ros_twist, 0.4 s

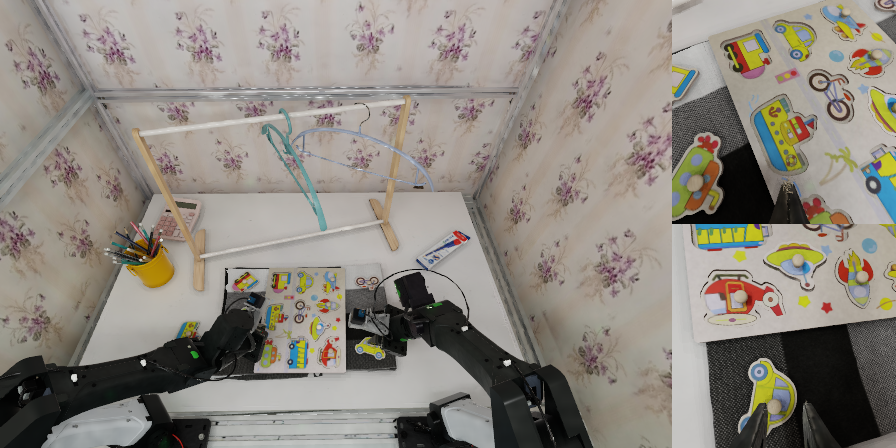R 203 -163 57, 17 52 -84, 98 -17 10, 27. L 225 112 53, 63 -33 -70, -44 -90 3, 0. Camera -134 -65 875, 65 -1 -76, -1 -100 1

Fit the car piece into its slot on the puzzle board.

right_twist: {linear: {x: -0.016, y: -0.006, z: -0.061}, angular: {x: -0.06, y: 0.24, z: -0.02}}
right_gripper: {position: 0.028}
left_twist: {linear: {x: -0.007, y: -0.004, z: -0.034}, angular: {x: 0.11, y: 0.10, z: 0.00}}
left_gripper: {position: 0.000}
